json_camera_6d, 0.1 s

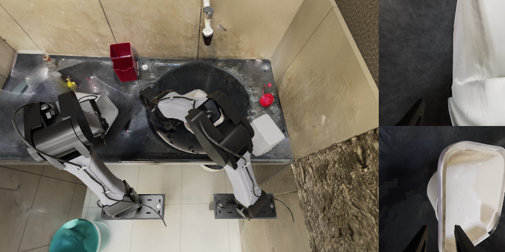R -36 -36 794, 28 2 96, 79 -58 -21, 35. L -423 30 816, -56 15 81, 39 -82 42, 50. Camera 701, 2 -40 -92
{"right": {"position": [-0.036, -0.036, 0.794], "rotation": [-0.549, -0.817, 0.175, 0.789, -0.576, -0.214], "gripper": 0.035}, "left": {"position": [-0.423, 0.030, 0.816], "rotation": [-0.729, -0.554, -0.401, 0.390, -0.819, 0.421], "gripper": 0.050}}

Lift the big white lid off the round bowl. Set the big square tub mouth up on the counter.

{"right": {"position": [-0.031, -0.034, 0.810], "rotation": [-0.560, -0.813, 0.161, 0.786, -0.582, -0.207], "gripper": 0.034}, "left": {"position": [-0.434, 0.017, 0.829], "rotation": [-0.722, -0.567, -0.397, 0.421, -0.815, 0.399], "gripper": 0.050}}
